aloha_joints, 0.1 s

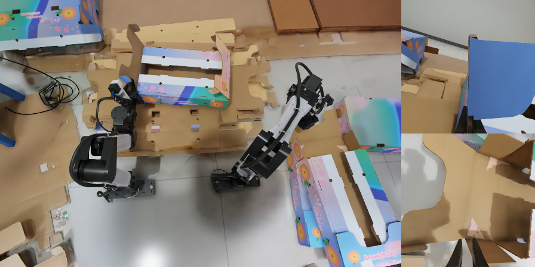R joints -43 84 75 -65 33 24, 164 -502 204, -18 -55 -81, -91 -22 36, 10. L joints -7 86 21 72 -1 -17, 399 186 226, 99 -10 13, -14 -94 30, 3. Camera -151 -29 1017, 36 -6 -93, -8 -100 3
[-0.118, 1.503, 0.364, 1.263, -0.011, -0.305, 0.03, -0.744, 1.467, 1.310, -1.135, 0.568, 0.413, 0.11]

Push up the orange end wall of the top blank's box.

[-0.118, 1.481, 0.370, 1.229, -0.019, -0.302, 0.00, -0.670, 1.663, 1.424, -1.109, 0.809, 0.394, 0.17]
